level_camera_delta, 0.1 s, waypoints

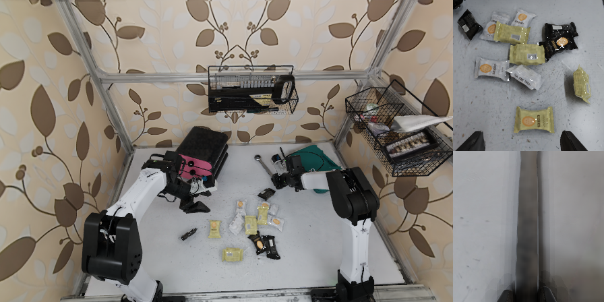R 233 855 637, -29 76 59, 90 0 44, 19. L -72 681 406, 72 69 -1, -2 0 -100, 58. Camera 870, 0 72 69, 100 0 0

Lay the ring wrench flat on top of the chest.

R501499497499500500481 L500500500500500500499
